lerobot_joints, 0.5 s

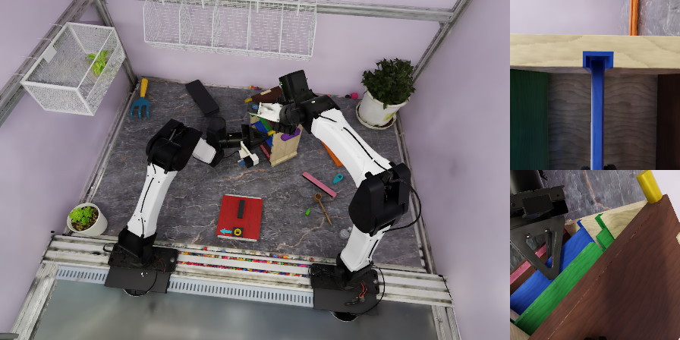R joints 31 103 97 -44 0 -60, 422 -59 224, 56 31 -77, 83 -11 55, 0. L joints -22 143 74 68 56 92, 450 -31 73, 20 -98 0, 0 0 -100, 6. Camera -160 -30 888, 50 3 -87, 10 -100 2
{"right_j1.pos": 30.9, "right_j2.pos": 103.2, "right_j3.pos": 96.5, "right_j4.pos": -43.8, "right_j5.pos": 0.0, "right_j6.pos": -59.9, "right_grip.pos": 0, "left_j1.pos": -22.2, "left_j2.pos": 142.7, "left_j3.pos": 73.8, "left_j4.pos": 67.9, "left_j5.pos": 55.8, "left_j6.pos": 91.7, "left_grip.pos": 7}

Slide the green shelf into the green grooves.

{"right_j1.pos": 30.9, "right_j2.pos": 103.2, "right_j3.pos": 96.5, "right_j4.pos": -43.8, "right_j5.pos": 0.0, "right_j6.pos": -59.9, "right_grip.pos": 0, "left_j1.pos": -23.4, "left_j2.pos": 144.4, "left_j3.pos": 78.1, "left_j4.pos": 65.7, "left_j5.pos": 54.4, "left_j6.pos": 91.1, "left_grip.pos": 4}
